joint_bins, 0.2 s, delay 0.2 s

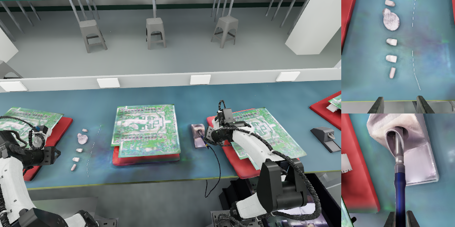R joints 4 89 64 -42 -20 29, 346 -226 111, 33 37 -87, -27 -85 -46, 12. L joints 41 73 72 -64 21 37, 257 454 214, 53 -1 -85, -1 -100 0, 35. Camera -62 -18 830, 64 -4 -77, -6 -100 0

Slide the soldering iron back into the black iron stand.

128 131 128 132 128 127 0 128 128 128 128 128 128 98
